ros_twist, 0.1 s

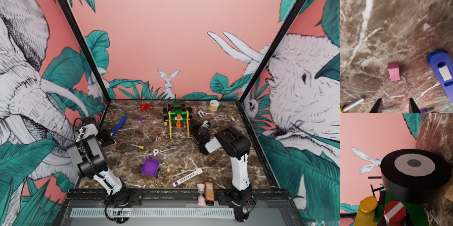R 465 -95 90, 96 27 -8, -8 0 -100, 18. L 313 436 60, 26 -19 -95, 81 58 11, 28. Camera -118 71 880, 63 -2 -77, 0 -100 2

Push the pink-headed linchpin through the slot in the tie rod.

right_twist: {linear: {x: 0.000, y: 0.000, z: 0.000}, angular: {x: 0.00, y: 0.00, z: 0.00}}
right_gripper: {position: 0.000}
left_twist: {linear: {x: -0.004, y: 0.025, z: -0.011}, angular: {x: -0.08, y: 0.01, z: 0.13}}
left_gripper: {position: 0.028}
